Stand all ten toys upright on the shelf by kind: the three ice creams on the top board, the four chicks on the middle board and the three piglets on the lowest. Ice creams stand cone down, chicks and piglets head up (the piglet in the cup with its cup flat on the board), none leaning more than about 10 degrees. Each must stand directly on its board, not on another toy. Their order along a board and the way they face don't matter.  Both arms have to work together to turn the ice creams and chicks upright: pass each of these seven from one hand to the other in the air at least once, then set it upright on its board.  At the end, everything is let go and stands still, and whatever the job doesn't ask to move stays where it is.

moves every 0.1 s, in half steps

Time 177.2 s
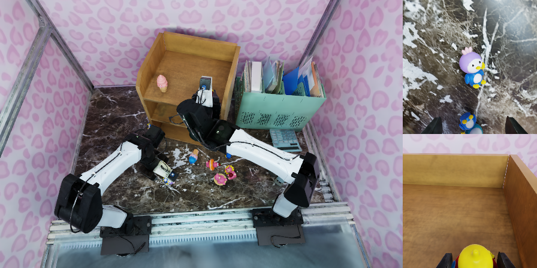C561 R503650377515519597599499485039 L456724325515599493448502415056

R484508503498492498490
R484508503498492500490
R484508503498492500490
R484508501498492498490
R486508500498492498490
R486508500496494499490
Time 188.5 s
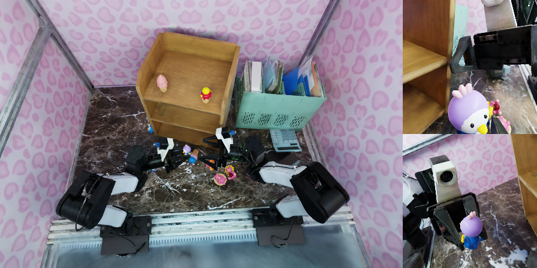C561 R499690340401502515515534593091 L486698339596502528528484405031

hold
hold
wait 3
R489506494497490494468
R478512488496482490468
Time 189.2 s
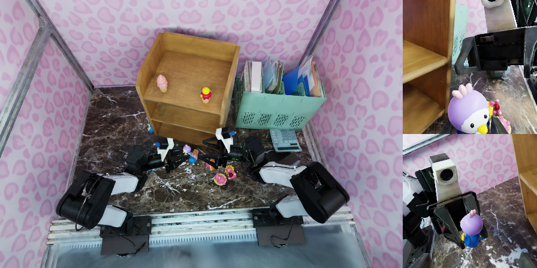C561 R498691339401503514514534593069 L486698339596502528528484405031

R459510497498480488476
R445504512498484490492
R436498517499490494500
R432492516498496500500
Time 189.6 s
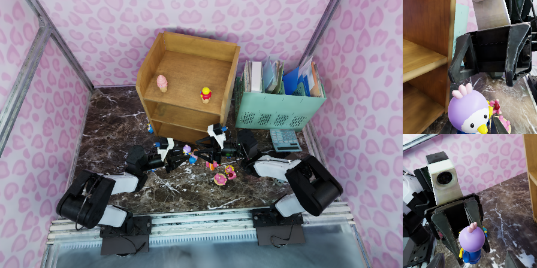C561 R491691341400506507508534594053 L486698339596502528528483405031

R435492511
R439492511500502502500
R459496507500500502500
R474498505500498500500
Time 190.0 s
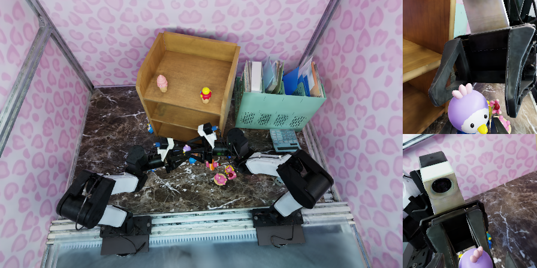C561 R484691341400507505507535594053 L486698339596502528528483405031

R485500505
R486496502
R486496502
R486496502
R486496502
R486496502
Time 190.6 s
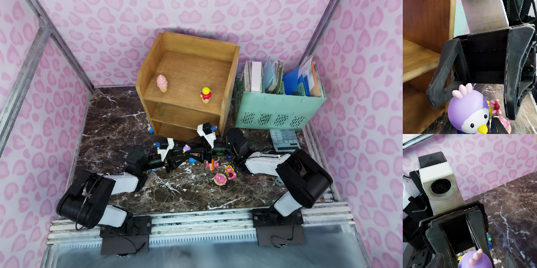C561 R483691341400506504506534594053 L486698339596502528528483405031

R490500502
R494504503
R498506502
hold
